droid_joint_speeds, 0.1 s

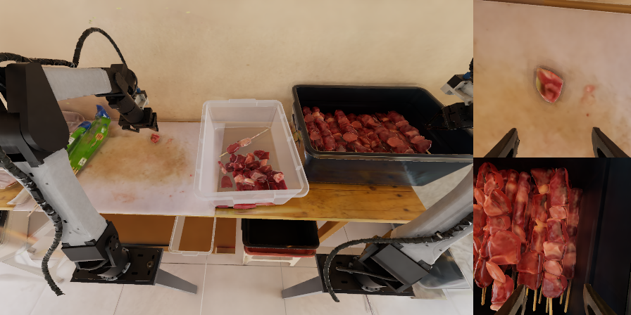R joints -45 117 111 -66 -23 -50, 372 -592 180, 48 7 -87, 14 -99 -1, 54. L joints 6 111 85 -47 1 1, 431 354 89, 29 2 -96, 8 -100 1, 68. Camera -75 -7 562, 62 3 -78, 4 -100 -1

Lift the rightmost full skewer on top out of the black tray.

[0.02, -0.03, -0.06, -0.03, 0.03, 0.02, 0.42, 0.00, 0.00, 0.01, 0.00, 0.00, 0.00, 0.26]
